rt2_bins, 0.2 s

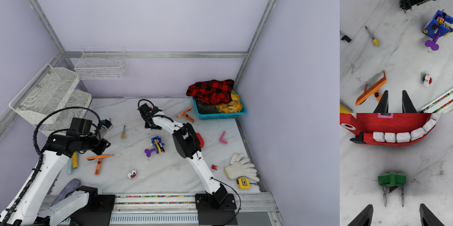R 446 27 36, 37 3 -93, -8 -100 -6, 64. L 225 233 221, 42 -26 -87, -51 -86 1, 18. Camera -105 -70 883, 62 -1 -79, -1 -100 1

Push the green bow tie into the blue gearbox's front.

0 130 127 123 130 129 128 78 128 128 128 128 128 128 204
